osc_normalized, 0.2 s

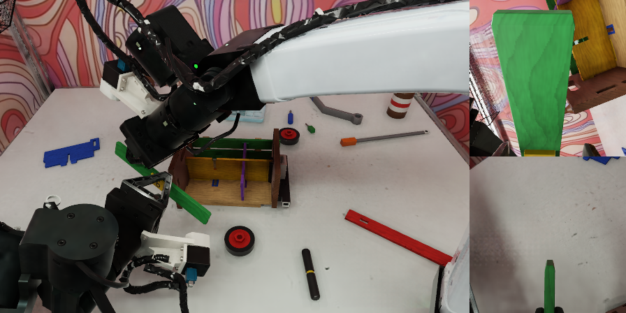R 221 129 180, 20 69 -70, 84 -49 -25, 5. L 175 87 150, 93 -31 -19, -6 39 -92, 49. Camera -127 -34 495, 74 2 -68, 0 -100 -3

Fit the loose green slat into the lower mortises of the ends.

[0.000, 0.000, 0.000, 0.000, 0.000, 0.000, 1.00, 0.003, 0.004, 0.001, 0.000, 0.000, 0.000, -0.04]
